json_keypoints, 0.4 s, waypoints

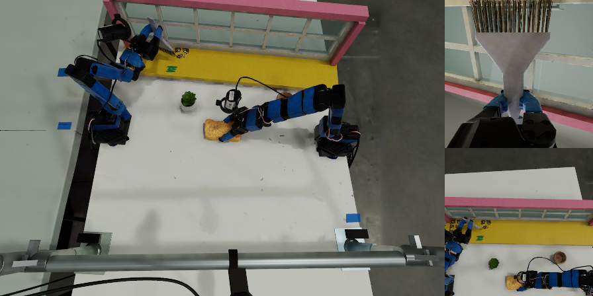R 16 -6 24, 5 71 -71, 100 -8 0, 45. L 257 218 155, 91 -40 13, 40 92 0, 19. Camera -279 -3 668, 33 0 -94, 6 -100 2
{"right": {"points": [9.8, -90.3, 108.6, -15.9, -3.1, 23.9, 48.5, -8.1, 23.9]}, "left": {"points": [147.9, 265.9, 139.5, 264.6, 235.9, 155.4, 249.0, 200.3, 155.5]}}

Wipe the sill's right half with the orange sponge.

{"right": {"points": [9.7, -90.2, 108.7, -31.6, -1.9, 23.8, 64.3, -9.3, 24.0]}, "left": {"points": [148.0, 265.8, 139.9, 260.9, 226.8, 155.8, 252.8, 208.5, 155.8]}}
